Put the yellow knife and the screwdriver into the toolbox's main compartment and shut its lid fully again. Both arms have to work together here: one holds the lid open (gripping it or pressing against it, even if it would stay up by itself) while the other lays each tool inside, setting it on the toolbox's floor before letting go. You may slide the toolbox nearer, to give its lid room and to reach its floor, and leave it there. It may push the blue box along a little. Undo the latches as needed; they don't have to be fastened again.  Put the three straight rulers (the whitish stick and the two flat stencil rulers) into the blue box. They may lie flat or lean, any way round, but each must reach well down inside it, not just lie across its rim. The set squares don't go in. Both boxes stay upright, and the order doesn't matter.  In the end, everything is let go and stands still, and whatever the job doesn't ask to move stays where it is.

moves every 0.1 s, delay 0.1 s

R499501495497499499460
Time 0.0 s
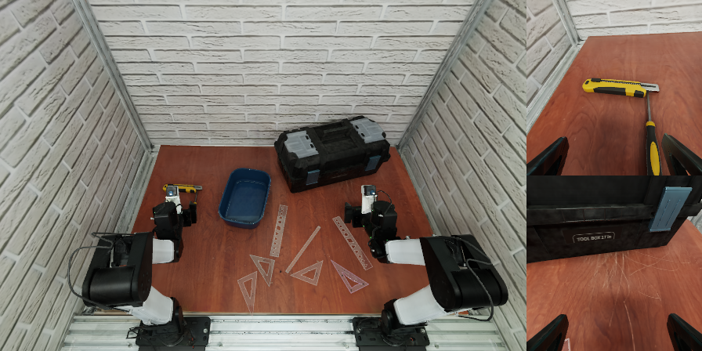C552 R590703375502545589600490502089 L427703374480543588598512516089

R498502490493497499460
R497502480488495498478
R495500473484493498500
R493502469480491497500
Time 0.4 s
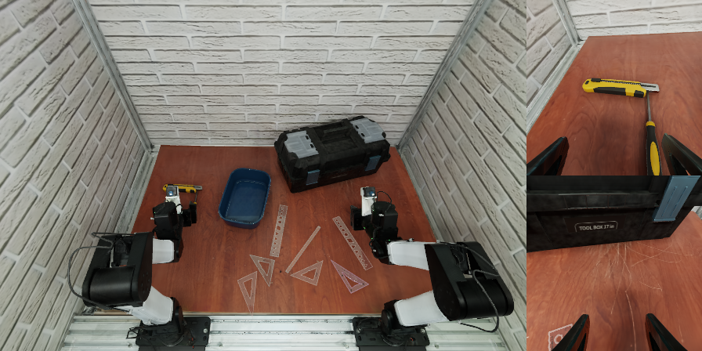C552 R590704371501552586599490505049 L427703374480543588598512516089

R493506467477490497500
R494508465475490497500
R494509462474490497500
R494509460474490497500
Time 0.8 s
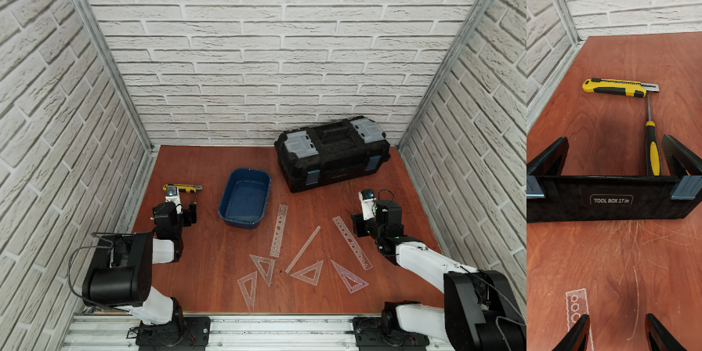C552 R588704362495567574598490516049 L427703374480543588598512516089

R494508460474490498500
R494506462476490499500
R494504465479491499500
R495502470482492500500
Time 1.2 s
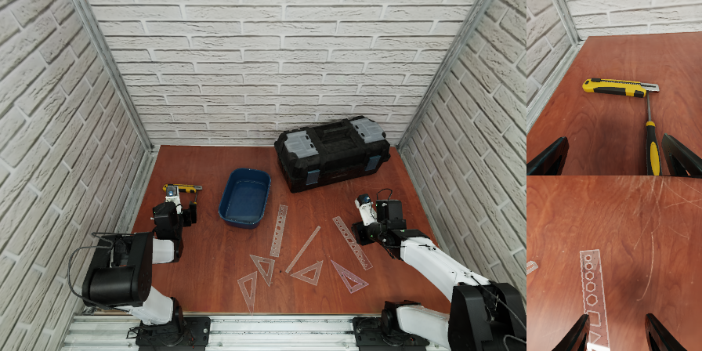C552 R586707352492583555596492526049 L427703374480543588598512516089

R496499479488494500500
R496497484491495501500
R497496487493496501500
R497494489493496501500
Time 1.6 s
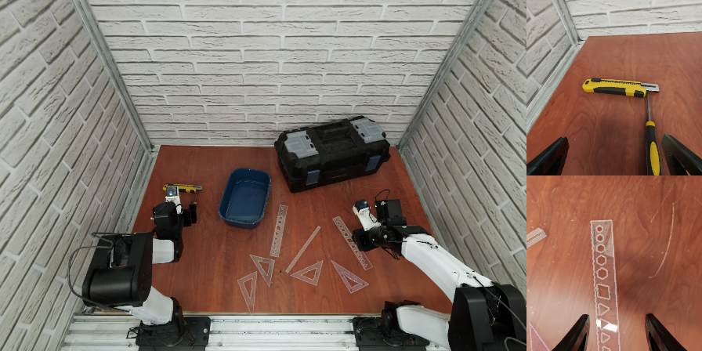C552 R586709345490590543595496532049 L427703374480543588598512516089

R497493490494496501500
R497493491494496501500
R497495490494496501500
R497495491494497501500
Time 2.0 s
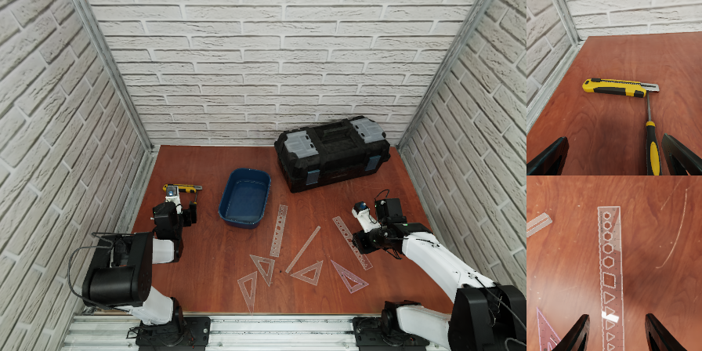C552 R585709342489592536594498535049 L427703374480543588598512516089

R498495495496497501500
R498495497498498501500
R498495499
R498495500
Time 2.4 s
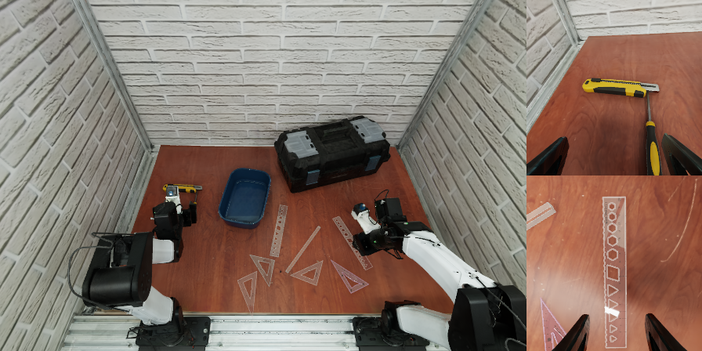C552 R585709340488594533593499536049 L427703374480543588598512516089

R498495501
R498495501
R498495501
R499497501
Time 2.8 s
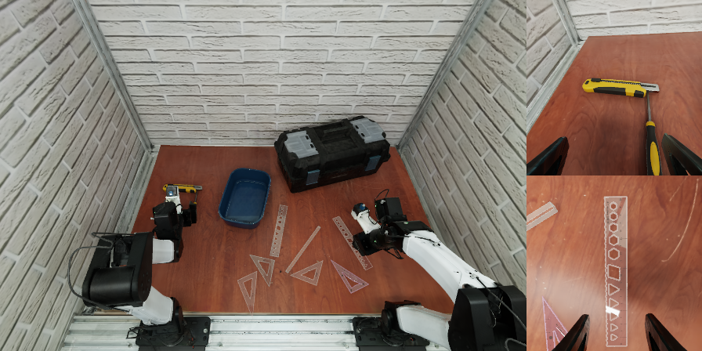C552 R585708340487594532593500537049 L427703374480543588598512516089

hold
hold
hold
hold
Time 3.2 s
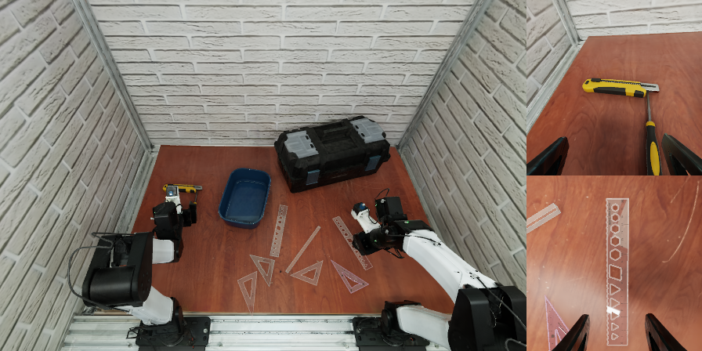C552 R584708340487594532593500537049 L427703374480543588598512516089

hold
R500508502
R499516503
R498525504
R498531503
R498530502
R499523503
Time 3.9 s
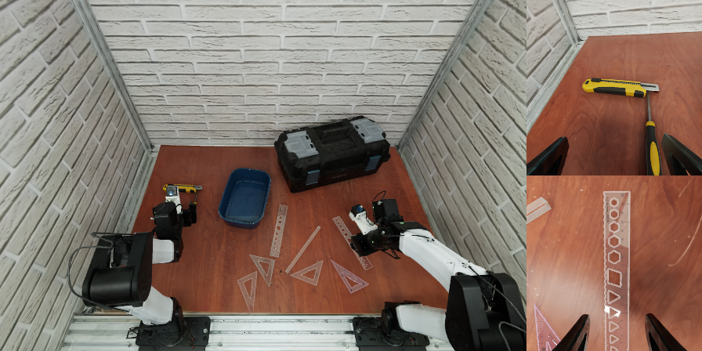C552 R584714341487594531593501537049 L427703374480543588598512516089

R499518504
R498516503
R498516501
R498516499
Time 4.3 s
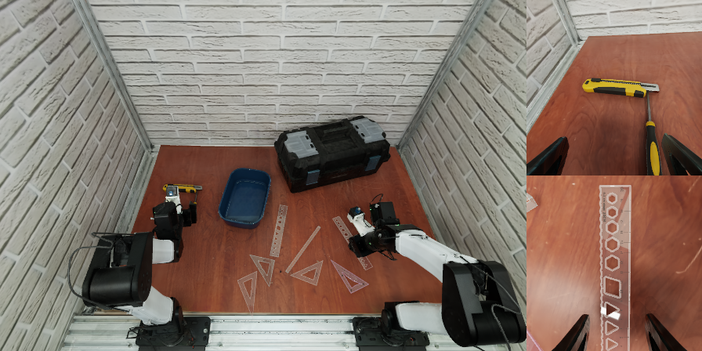C552 R584718342487594532593500537049 L427703374480543588598512516089

R498516499
R498516498
R498515497
R498512496
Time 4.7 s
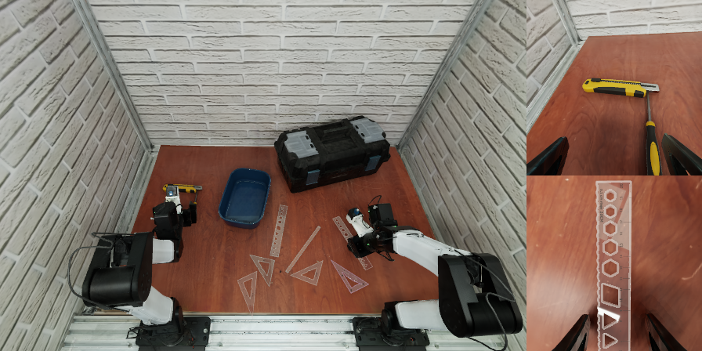C552 R584721343487594533593500537049 L427703374480543588598512516089

R498509496
R499508495
R499508494
R498508493
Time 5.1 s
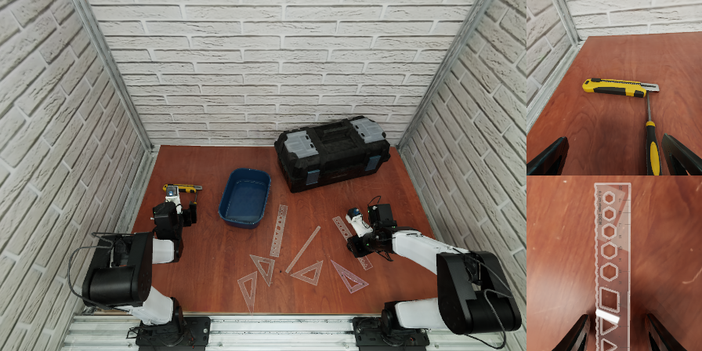C552 R584722344487593534593500537049 L427703374480543588598512516089

R498508493
R499508493
R500508492497501499500
R501508491496501499500
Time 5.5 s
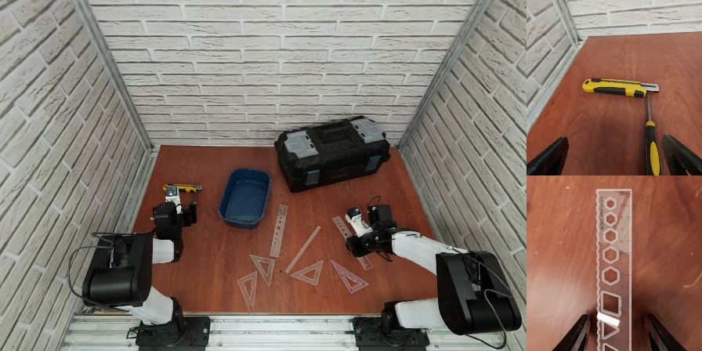C552 R583722345486592536593500537049 L427703374480543588598512516089

R501508490496501499500
R502508490495500499500
R502507490495500499500
R501507490495500499500
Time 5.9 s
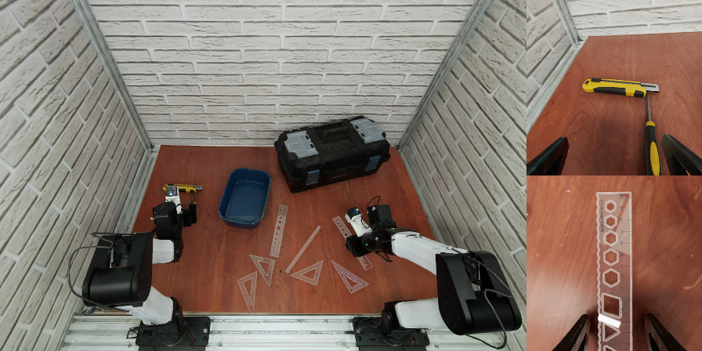C552 R583722345486592536593500536049 L427703374480543588598512516089

R500505494495500499460
R498502499495500499460
R500500500500500500472
R500500500500500500472
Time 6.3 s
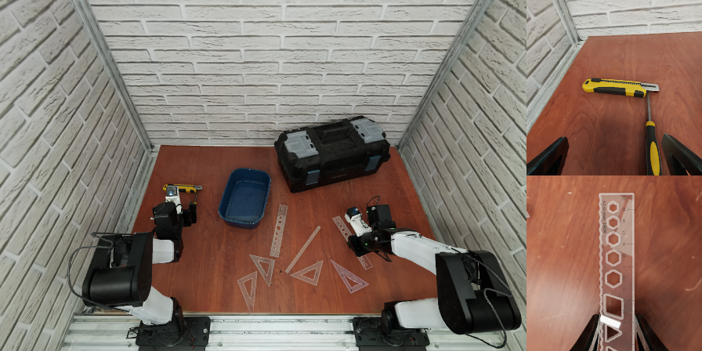C552 R583722345485592536593500537029 L427703374480543588598512516089

R501500498500500500472
R501500498
R501500498
R501500498
R501500498
R501500498
R501500498
R501500498
R501500498
R501500498
R501500498
R501500498
R501500498
R501500498
R501500498
R501500498
R501500498
R502492497497500499490
R502484495494500498490
R503466495494500498490
R502449495496500498490
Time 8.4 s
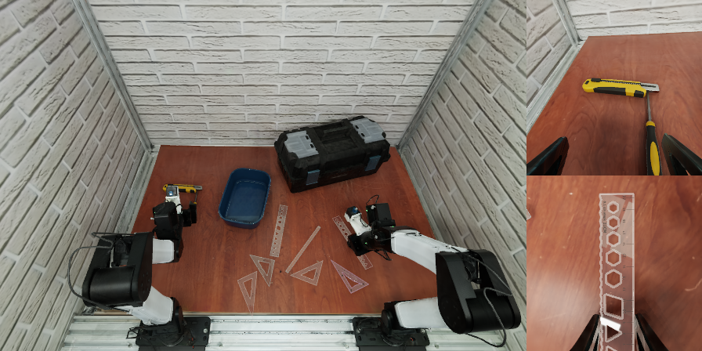C552 R583721345486593534593501537029 L427703374480543588598512516089

R504434493
R506426489
R506447488
R505470488
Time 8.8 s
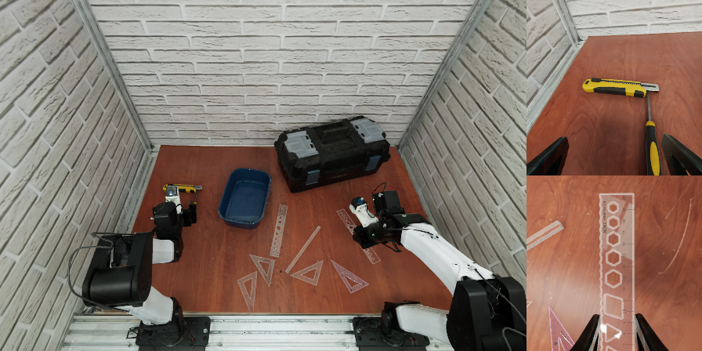C552 R583703344486593534593500537029 L427703374480543588598512516089

R504489491497500499490
R504492496
R504489502
R503488505503500500490
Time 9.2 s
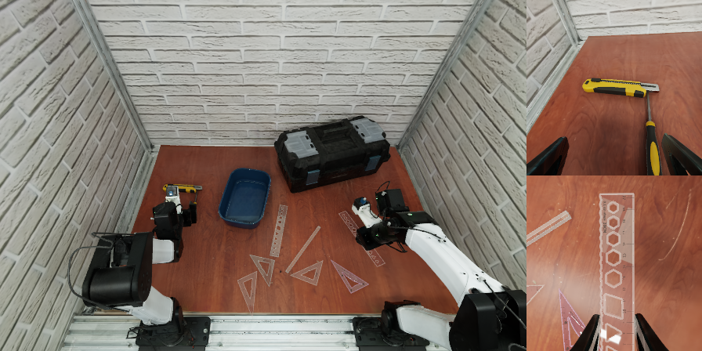C552 R583701339487595529593502537029 L427703374480543588598512516089

R503488507504500500490
R501489507504500500490
R500493505503499500490
R500496503
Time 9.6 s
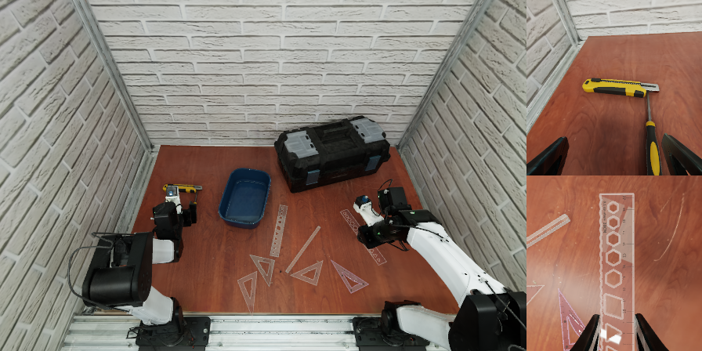C552 R584699340487594530593501536029 L427703374480543588598512516089

R500498501
hold
hold
hold
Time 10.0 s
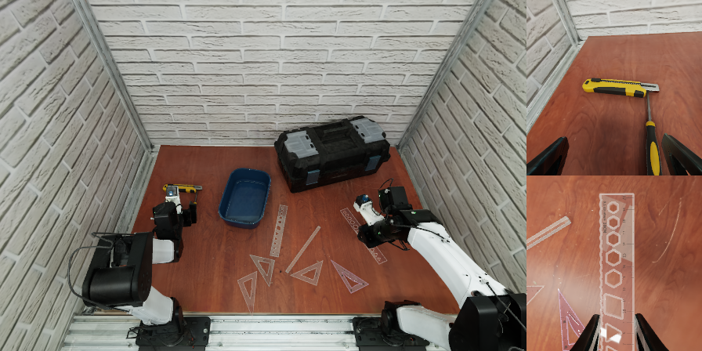C552 R584698341487594531593500537029 L427703374480543588598512516089

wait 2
R490499503501501501490
R481498506501502502490
R468497511501504503490
R461497516501506504490
R460499519501508504490
R460500519501510504490
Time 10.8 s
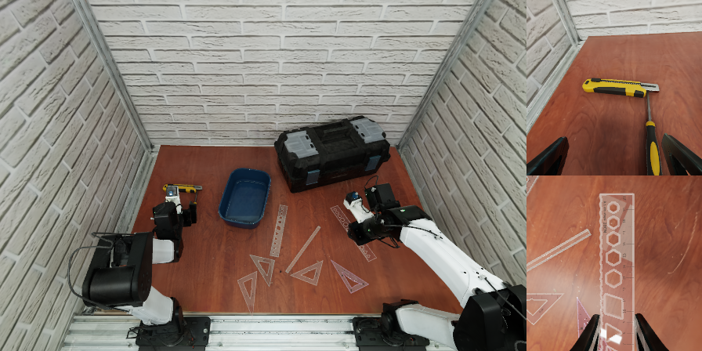C552 R574696343484594531592503538029 L427703374480543588598512516089

R460499520502511504490
R458498521503511505490
R472499517502509504490
R471500517502509503490
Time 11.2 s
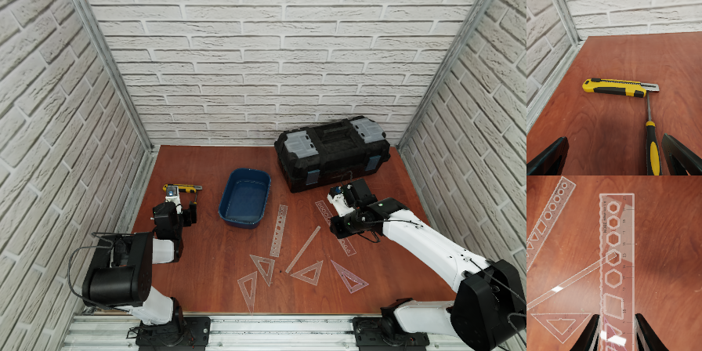C552 R561696347481593532594507534029 L427703374480543588598512516089

R468500517502509503490
R457500518502508504490
R468500515502507503490
R470500516503508503490
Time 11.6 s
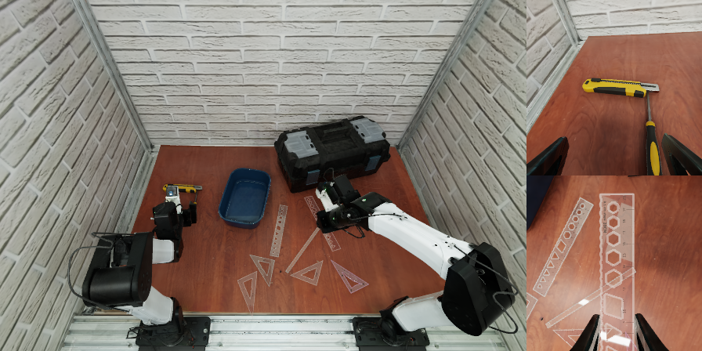C552 R550695351480592534595510530029 L427703374480543588598512516089

R467500517502509503490
R458500519502508504490
R468502515502507503490
R469502514502508503490
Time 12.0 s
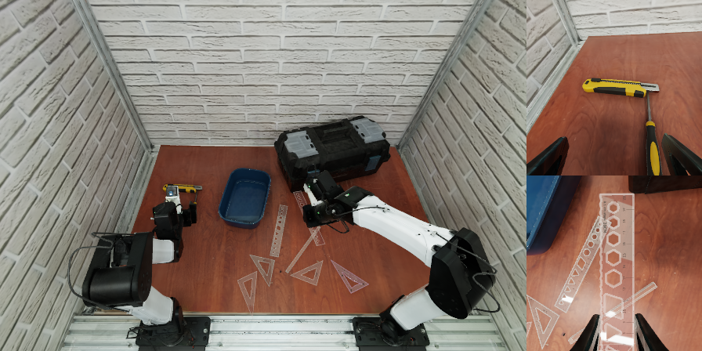C552 R540693355478591535596513526029 L427703374480543588598512516089

R467502514502508503490
R457501518502508504490
R467503513502506503490
R469504514502508503490
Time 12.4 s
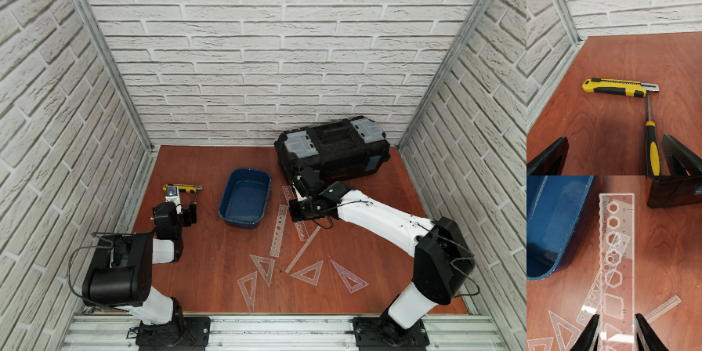C552 R529692359476590537596516522029 L427703374480543588598512516089

R468504516501509503490
R459503520501510504490
R468506513501508503490
R471508512499509503490
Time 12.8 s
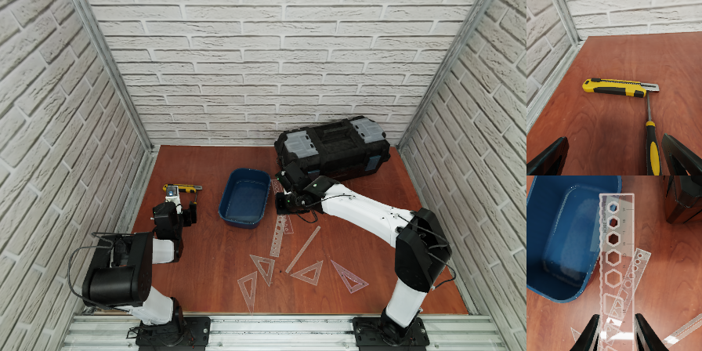C552 R518690364474588540596521517029 L427703374480543588598512516089

R470510515499511503490
R461508522499512505490
R471510514499510503490
R473512512498511503490
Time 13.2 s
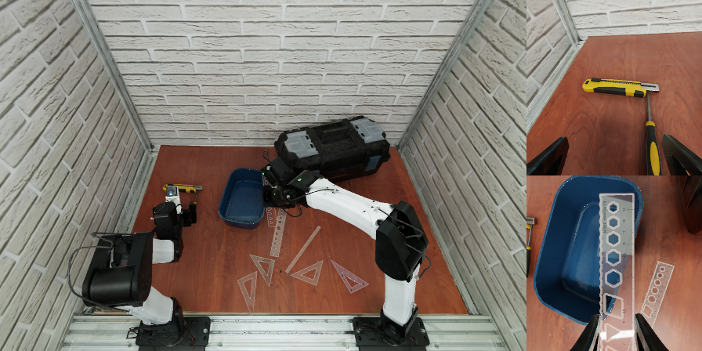C552 R508690370472586542596527510029 L427703374480543588598512516089

R473513515497513504490
R466512521497514505490
R463515522496515506490
R464517520495516506490
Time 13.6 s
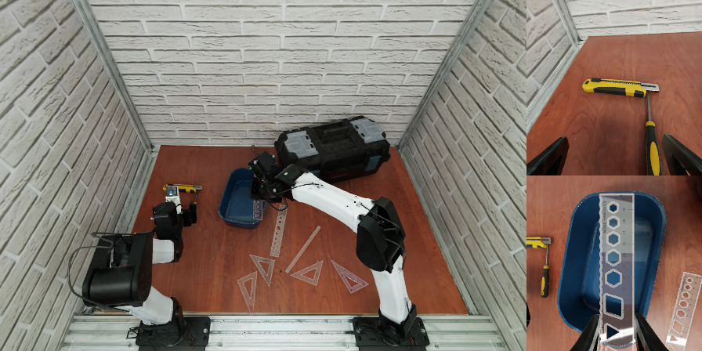C552 R498689377470584544594534500029 L427703374480543588598512516089

R472518515495514504490
R477528511496513503490
R481537509496512502490
R487549505496509500490
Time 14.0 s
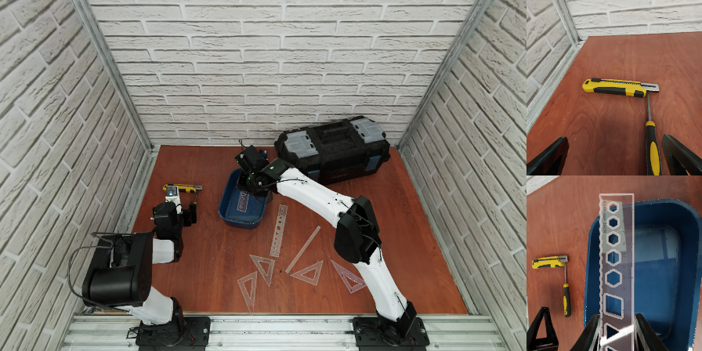C552 R489690384468583545590542488029 L427703374480543588598512516089

R491556502498506499490
R495545500499504499490
R495543500
R493538502
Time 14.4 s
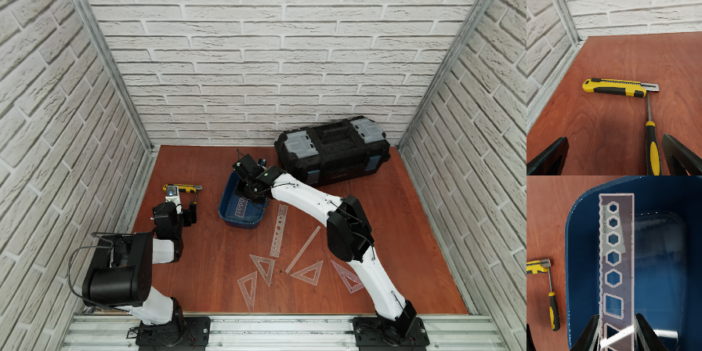C552 R488701384470585543590541482029 L427703374480543588598512516089

R493540502
R495541500
R495538499
R496535499
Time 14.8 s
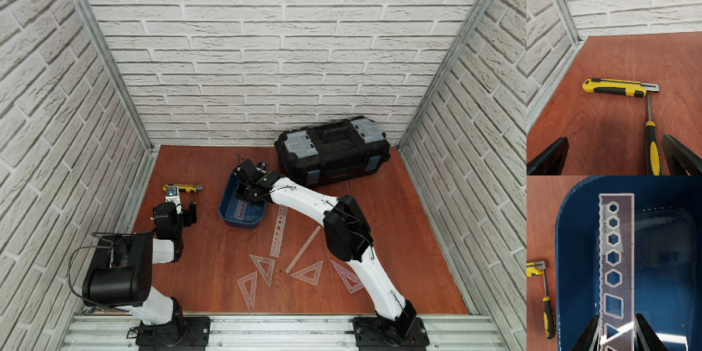C552 R487706385469584545589542482029 L427703374480543588598512516089

R497532498
R497533498
R498534497500501497490
R498534497500501497490
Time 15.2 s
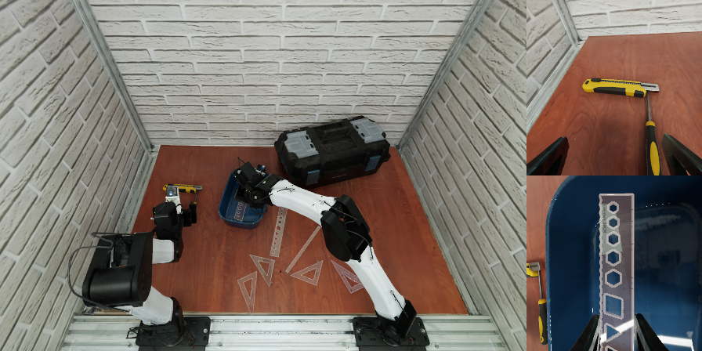C552 R486709385468583545589543482029 L427703374480543588598512516089

R499535496500501497490
R499532496499502497490
R500529496499502497490
R499526496500502497490
